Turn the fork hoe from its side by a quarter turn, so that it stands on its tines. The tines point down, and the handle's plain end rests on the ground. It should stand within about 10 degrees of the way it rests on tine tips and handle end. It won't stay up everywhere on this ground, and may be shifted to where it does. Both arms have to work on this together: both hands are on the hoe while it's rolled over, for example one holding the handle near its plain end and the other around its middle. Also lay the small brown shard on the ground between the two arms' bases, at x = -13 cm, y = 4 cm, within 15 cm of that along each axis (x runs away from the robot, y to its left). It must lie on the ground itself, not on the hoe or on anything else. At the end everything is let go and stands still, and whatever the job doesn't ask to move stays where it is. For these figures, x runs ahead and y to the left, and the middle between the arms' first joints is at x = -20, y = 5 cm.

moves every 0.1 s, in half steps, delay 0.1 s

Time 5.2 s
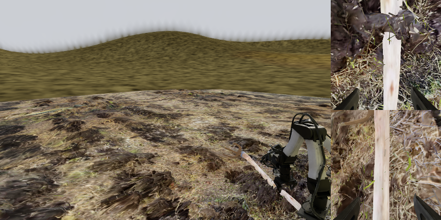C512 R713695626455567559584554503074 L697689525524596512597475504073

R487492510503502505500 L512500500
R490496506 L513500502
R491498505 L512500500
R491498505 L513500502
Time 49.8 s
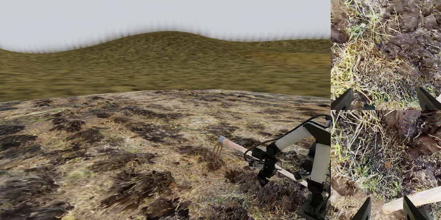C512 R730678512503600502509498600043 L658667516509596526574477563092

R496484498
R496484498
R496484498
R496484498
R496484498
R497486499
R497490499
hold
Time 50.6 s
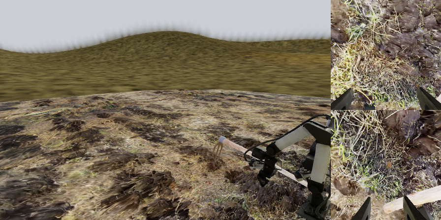C512 R729676511501600501509499600043 L658667516509596526574477563092

hold
hold
hold
hold
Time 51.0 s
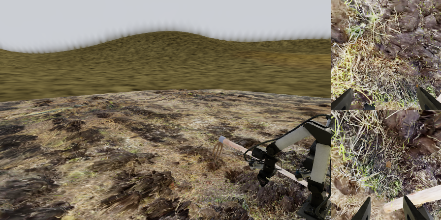C512 R729676511501600501509499600043 L658667516509596526574477563092

hold
hold
hold
hold
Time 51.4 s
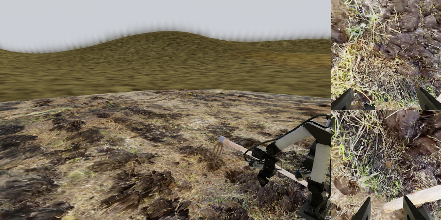C512 R729676511501600501509499600043 L658667516509596526574477563092

hold
hold
hold
hold
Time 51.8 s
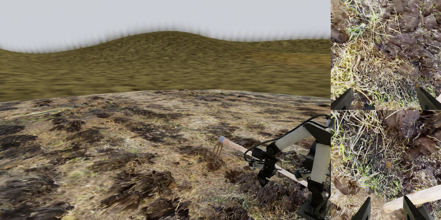C512 R729676511501600501509499600043 L658667516509596526574477563092

done
